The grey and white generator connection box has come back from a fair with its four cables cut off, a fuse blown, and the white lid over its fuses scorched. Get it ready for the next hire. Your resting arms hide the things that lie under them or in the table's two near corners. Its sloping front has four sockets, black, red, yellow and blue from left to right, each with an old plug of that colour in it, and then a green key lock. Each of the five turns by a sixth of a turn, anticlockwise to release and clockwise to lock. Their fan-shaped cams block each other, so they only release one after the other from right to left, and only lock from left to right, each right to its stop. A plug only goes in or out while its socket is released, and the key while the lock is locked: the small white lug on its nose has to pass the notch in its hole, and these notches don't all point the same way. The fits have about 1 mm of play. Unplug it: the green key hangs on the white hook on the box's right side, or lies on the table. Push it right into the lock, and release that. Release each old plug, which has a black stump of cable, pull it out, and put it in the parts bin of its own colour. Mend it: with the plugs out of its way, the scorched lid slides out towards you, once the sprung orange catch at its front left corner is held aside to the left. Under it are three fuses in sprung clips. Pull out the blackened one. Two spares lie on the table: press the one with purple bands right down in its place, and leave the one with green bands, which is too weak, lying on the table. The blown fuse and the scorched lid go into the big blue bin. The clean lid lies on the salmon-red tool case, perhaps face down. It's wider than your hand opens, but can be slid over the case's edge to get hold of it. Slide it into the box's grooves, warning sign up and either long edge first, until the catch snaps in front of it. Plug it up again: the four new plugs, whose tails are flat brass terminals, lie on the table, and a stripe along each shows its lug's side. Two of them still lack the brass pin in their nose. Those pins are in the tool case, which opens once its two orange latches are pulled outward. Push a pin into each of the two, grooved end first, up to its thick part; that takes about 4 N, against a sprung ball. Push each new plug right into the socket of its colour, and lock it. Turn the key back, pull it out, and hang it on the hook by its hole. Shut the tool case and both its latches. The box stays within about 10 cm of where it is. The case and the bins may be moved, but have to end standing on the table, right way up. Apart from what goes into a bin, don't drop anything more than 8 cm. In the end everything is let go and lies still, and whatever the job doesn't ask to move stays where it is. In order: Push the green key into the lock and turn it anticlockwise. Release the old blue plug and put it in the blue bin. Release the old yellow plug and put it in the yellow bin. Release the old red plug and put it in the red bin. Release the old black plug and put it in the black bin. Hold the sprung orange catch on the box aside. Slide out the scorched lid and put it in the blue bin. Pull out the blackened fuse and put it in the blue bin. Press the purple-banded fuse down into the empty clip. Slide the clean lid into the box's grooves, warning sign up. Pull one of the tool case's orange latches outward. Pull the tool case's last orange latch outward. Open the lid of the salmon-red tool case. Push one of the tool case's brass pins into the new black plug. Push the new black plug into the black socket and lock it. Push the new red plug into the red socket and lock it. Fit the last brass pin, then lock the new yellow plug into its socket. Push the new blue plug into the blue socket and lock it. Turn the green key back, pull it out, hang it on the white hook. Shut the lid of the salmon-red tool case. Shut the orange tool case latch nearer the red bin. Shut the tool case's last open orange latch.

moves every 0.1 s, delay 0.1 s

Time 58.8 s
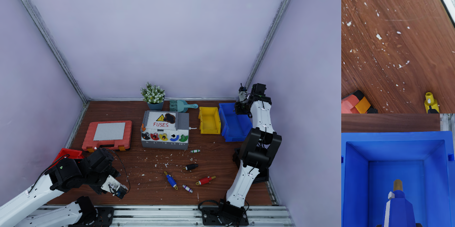C550 R598680410501583556600500500026 L442678310525594523448533421044

R499538517503496500490
R498538516503496500490
R497533513502496501490
R496531513501496501490
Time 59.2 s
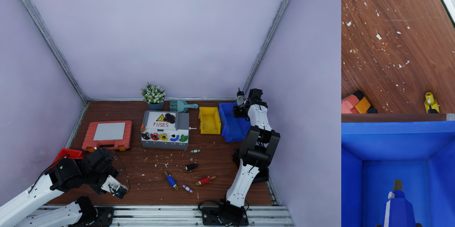C550 R599688412501582557600499500026 L442678310525594523448533421044

R496528512501496501490
R495528511501496501490
R495530508500496501490
R495529507500496501490
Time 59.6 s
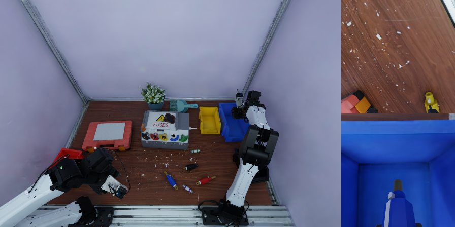C550 R599692414501581558600499500026 L442678310525594523448533421044

R496527507500496501490
R496526507500496501490
R495526507500496501490
R495525506499496501490
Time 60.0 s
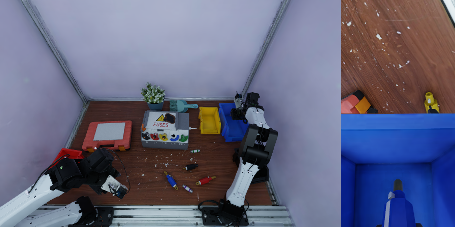C550 R599695415501581558600499500026 L442678310525594523448533421044

R495523505499496501490
R495520505499496501490
R495518504499496501490
R495518504499496501490
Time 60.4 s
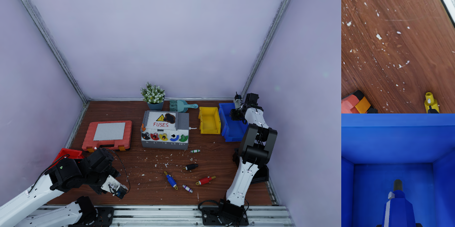C550 R599697415501581558600499500026 L442678310525594523448533421044

R495518504499496501490
R495517503499496501490
R496511501500497501490
R498503501
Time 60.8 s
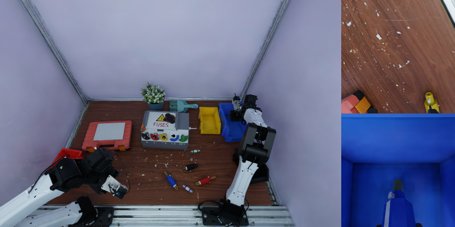C550 R598701416499582557600500502026 L442678310525594523448533421044

R499498501
R501497502
R501498500
hold
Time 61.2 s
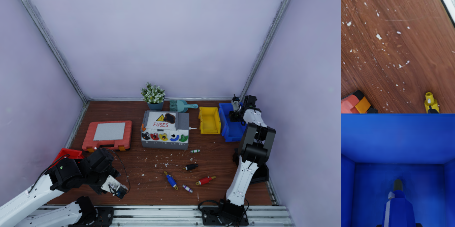C550 R598702416498581558600500504026 L442678310525594523448533421044

hold
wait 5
R501499499499501500519
R501499499499501500519
R501499499499500500514
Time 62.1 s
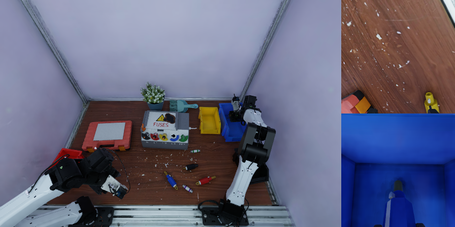C550 R598702416498581558600500504036 L442678310525594523448533421044

hold
hold
hold
R500498501
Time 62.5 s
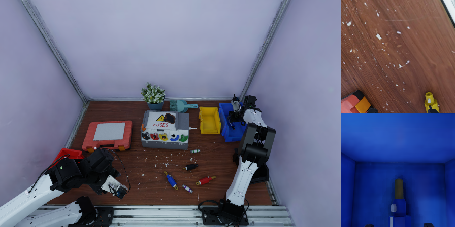C550 R598702416497582557600500504044 L442678310525594523448533421044

R501498501
R502475496501501500500
R504454490
R503432487
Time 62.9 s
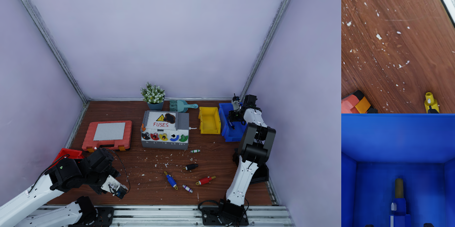C550 R598700415497582557600501504044 L442678310525594523448533421044

R503416484501501500500
R488428484500502500500
R471453483497502501500
R460479482492504503500
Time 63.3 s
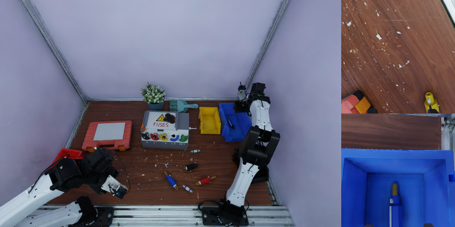C550 R598677415499580561600499503044 L442678310525594523448533421044

R451494487491505503500
R453496491493506503500
R457496491495508502500
R472493492498508501500
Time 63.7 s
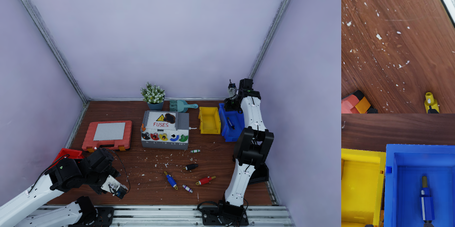C550 R582675413497584554600502503044 L442678310525594523448533421044

R472491491499509500500
R470492489499509500500
R463494488498509500500
R469496489498507500500
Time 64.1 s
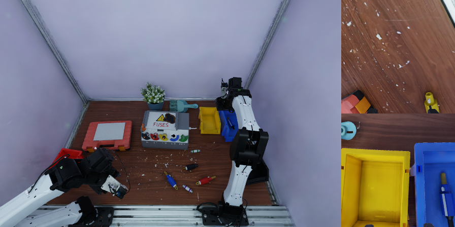C550 R571674412499585552600502499044 L442678310525594523448533421044

R470496487498508500500
R472496485499509500500
R467495483499510500500
R473494486500508500500
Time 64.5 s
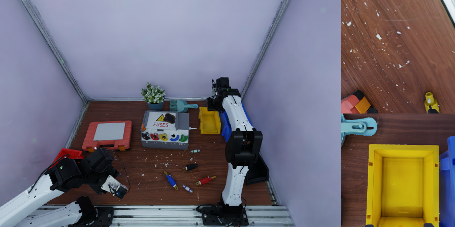C550 R559674410500586550600503496044 L442678310525594523448533421044

R472494485500509500500
R473495483500510499500
R469495480500510499500
R475495482501508499500
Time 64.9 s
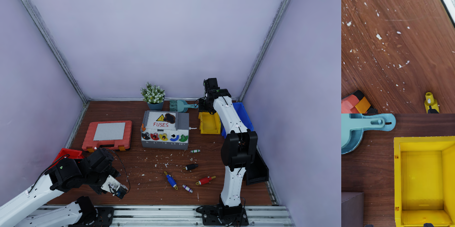C550 R547673407502587550600503492044 L442678310525594523448533421044

R476494481502508499500
R477493480502510499500
R472492478503511499500
R477493481503509499500
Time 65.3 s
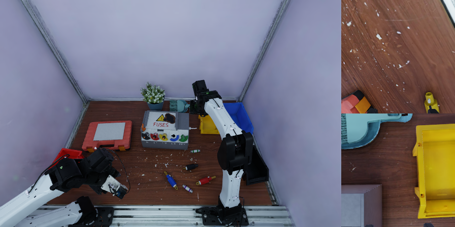C550 R536672403504586550599502488044 L442678310525594523448533421044

R478493479503509500500
R480493477503510499500
R476492474504510499500
R481493478504508499500
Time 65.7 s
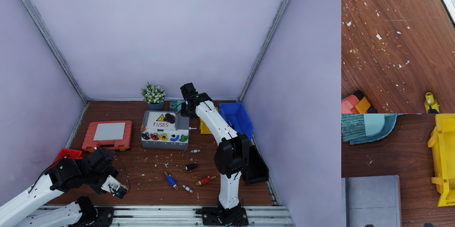C550 R525671397506586551599503485044 L442678310525594523448533421044

R482493476505508500500
R483492475505510500500
R480491472507510501500
R483491477506509501500
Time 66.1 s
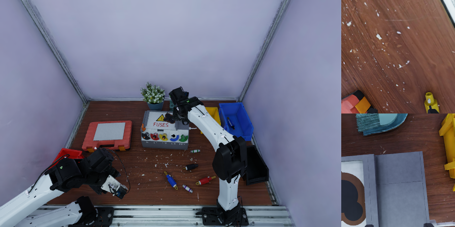C550 R515670390507584553598503482044 L442678310525594523448533421044

R485493475507509501500
R486493475508510502500
R483494470509510502500
R485492477509508502500
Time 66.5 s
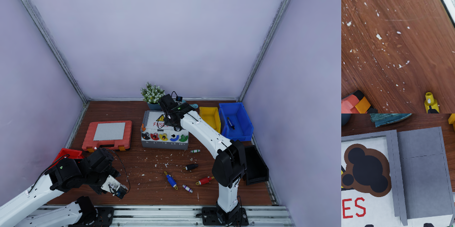C550 R506669381508582556598505479044 L442678310525594523448533421044

R485495479510508503500
R486500478510509503500
R485503475510510503500
R486500479509508504500
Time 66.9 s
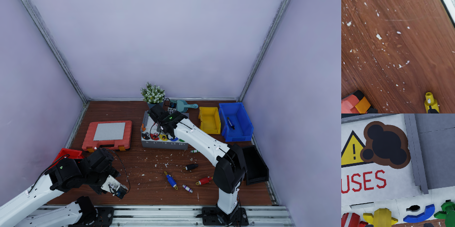C550 R498670373508579560597508477044 L442678310525594523448533421044

R492501484510508504500
R498503488510508504500
R501504489509508504500
R499502491509507504500
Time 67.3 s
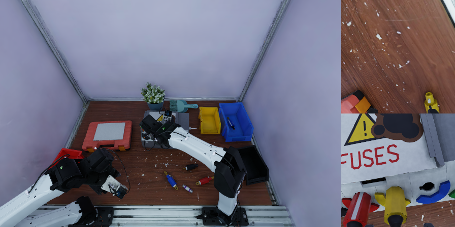C550 R493673366508577563596511475044 L442678310525594523448533421044

R499500493508506504500
R501499495508505503500
R502498496507505502500
R502498496507505502500
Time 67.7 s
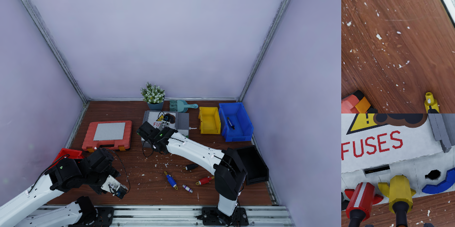C550 R491676363507575566595515473044 L442678310525594523448533421044

R502498496507504502500
R503500495506504501500
R505498496506504501500
R506495499506504501500
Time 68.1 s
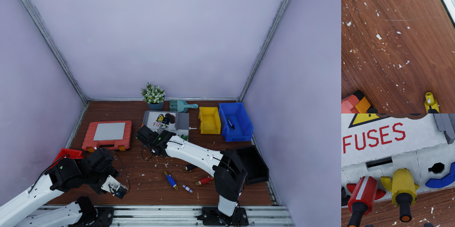C550 R489677361506574567595516473044 L442678310525594523448533421044

R507495500505504501500
R507494501505504500500
R507495501504503500500
R508495501504503500500
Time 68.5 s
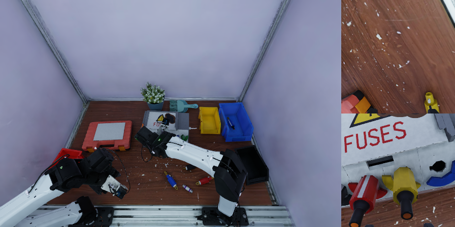C550 R489677361506573568594518472044 L442678310525594523448533421044

R506496500504503500500
R504497501503502500500
R501499501
hold
